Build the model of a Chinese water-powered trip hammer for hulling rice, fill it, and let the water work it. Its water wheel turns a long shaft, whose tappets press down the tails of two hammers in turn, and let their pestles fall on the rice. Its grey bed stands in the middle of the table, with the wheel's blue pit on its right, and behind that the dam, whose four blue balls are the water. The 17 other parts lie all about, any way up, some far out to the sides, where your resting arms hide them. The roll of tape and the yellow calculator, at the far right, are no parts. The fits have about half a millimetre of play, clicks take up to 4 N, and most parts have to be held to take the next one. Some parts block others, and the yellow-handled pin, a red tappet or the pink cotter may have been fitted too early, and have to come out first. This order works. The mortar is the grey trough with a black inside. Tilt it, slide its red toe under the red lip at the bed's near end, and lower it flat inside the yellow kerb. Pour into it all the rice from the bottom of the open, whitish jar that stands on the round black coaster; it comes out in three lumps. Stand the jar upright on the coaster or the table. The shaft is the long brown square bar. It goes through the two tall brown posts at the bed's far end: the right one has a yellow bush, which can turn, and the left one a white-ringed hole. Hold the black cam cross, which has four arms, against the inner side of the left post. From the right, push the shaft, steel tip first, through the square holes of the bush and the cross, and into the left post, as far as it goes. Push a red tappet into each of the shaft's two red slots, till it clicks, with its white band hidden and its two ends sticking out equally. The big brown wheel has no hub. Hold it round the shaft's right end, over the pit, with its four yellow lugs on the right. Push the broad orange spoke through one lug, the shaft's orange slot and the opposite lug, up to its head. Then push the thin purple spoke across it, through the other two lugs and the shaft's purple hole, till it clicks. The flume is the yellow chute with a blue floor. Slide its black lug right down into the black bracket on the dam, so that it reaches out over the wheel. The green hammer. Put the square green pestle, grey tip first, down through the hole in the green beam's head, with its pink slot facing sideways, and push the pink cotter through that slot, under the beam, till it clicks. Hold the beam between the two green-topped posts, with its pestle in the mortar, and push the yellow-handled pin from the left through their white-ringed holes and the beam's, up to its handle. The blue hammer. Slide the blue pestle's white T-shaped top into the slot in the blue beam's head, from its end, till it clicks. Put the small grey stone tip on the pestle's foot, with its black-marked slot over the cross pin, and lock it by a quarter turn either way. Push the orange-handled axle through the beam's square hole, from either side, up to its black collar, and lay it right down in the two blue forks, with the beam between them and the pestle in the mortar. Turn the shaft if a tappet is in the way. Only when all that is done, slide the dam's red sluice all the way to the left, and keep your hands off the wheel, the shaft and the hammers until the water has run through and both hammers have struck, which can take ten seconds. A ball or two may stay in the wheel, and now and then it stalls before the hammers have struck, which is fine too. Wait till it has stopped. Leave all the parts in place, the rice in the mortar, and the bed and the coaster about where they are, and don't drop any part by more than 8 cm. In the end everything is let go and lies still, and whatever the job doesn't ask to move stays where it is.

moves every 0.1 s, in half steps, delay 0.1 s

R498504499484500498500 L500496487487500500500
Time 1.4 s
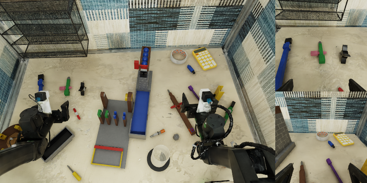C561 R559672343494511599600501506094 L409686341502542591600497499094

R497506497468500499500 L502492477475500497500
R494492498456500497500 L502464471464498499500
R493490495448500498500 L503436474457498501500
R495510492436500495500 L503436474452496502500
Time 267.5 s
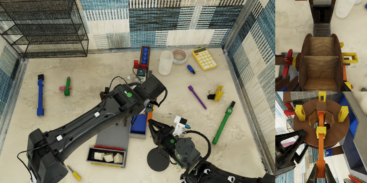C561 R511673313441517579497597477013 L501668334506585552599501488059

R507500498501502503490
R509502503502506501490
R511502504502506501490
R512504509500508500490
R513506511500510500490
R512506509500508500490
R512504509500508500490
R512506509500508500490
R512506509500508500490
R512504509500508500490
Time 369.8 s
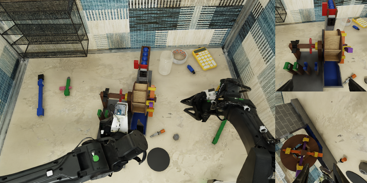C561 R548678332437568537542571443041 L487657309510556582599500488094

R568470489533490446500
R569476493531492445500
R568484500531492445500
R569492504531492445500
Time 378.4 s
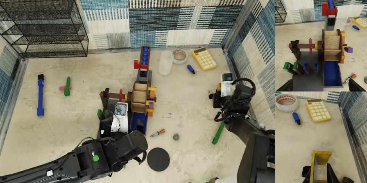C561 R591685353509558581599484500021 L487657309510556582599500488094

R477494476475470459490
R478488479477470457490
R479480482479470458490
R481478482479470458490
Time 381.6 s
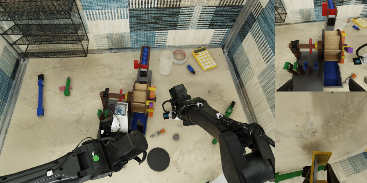C561 R562699331544584531492469595021 L487657309510556582599500488094

R508514495498498493490
R508510495498500493490
R509508493498500493490
R509508493498500493490
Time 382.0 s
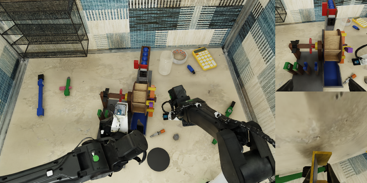C561 R562700331545584531491469595021 L487657309510556582599500488094

R509508493498500493490
R508508495498500493490
R506506496
R503504499
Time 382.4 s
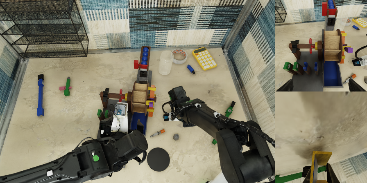C561 R563701330547583531491470595021 L487657309510556582599500488094

hold
hold
hold
hold
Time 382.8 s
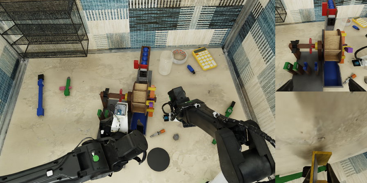C561 R563701330548582531490470595021 L487657309510556582599500488094

R497504501
R499508504
R499512502
R500514500
R501510498
R501508498
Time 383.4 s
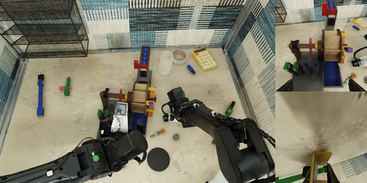C561 R563703330548582531490470595021 L487657309510556582599500488094

R500500500500500500490
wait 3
R499500502502500501514
R499500502502500501508
R499500502500500500506
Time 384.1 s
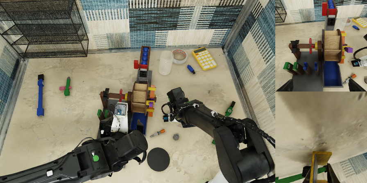C561 R563703330548582531489470595026 L487657309510556582599500488094

hold
hold
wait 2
R503486486496500499500
R505472474492500497500
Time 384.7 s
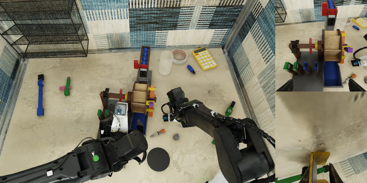C561 R563703331548582532489470595028 L487657309510556582599500488094

R507444469495510502500
R507416470503518510500
R506414489514532520509
R503428503520540527509
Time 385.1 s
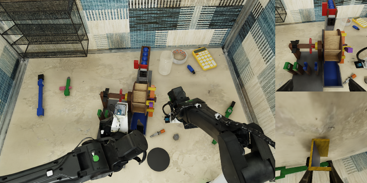C561 R564697327549582528492473596030 L487657309510556582599500488094

R504454506517546530511
R506468502514550531507
R503474499514552531500
R501480498514554531500
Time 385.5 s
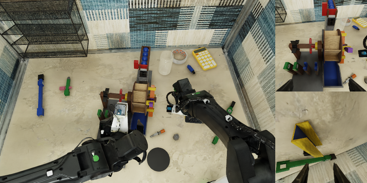C561 R565689329545585525515465592042 L487657309510556582599500488094

R497486497514556531500
R494490498515556529500
R492496497514558526500
R491500497514558526500
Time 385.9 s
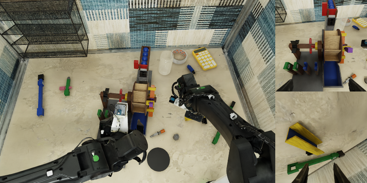C561 R565687329541589521541462583043 L487657309510556582599500488094

R492500499514560526500
R492500499514560525500
R491498501514560525500
R489500500514560525500
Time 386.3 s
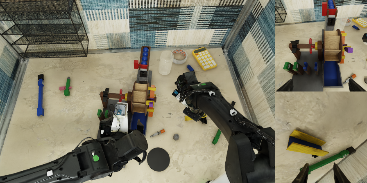C561 R565688329537591515564463567043 L487657309510556582599500488094

R490500498514560525500
R489498500514560525500
R489498500514560525500
R490498505516560525500
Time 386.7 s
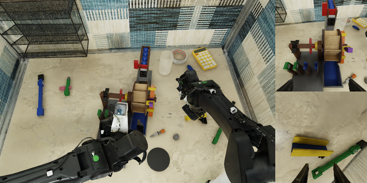C561 R564689328533594511582466546043 L487657309510556582599500488094

R490498503514560525500
R490498503514560525500
R488498504514560525500
R487496506514560525500
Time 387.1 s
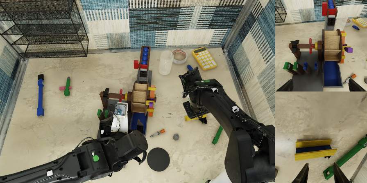C561 R564689328527596509594472521043 L487657309510556582599500488094

R487496506516560525500
R489496507516560525500
R489496507516560525500
R488496508517560523500
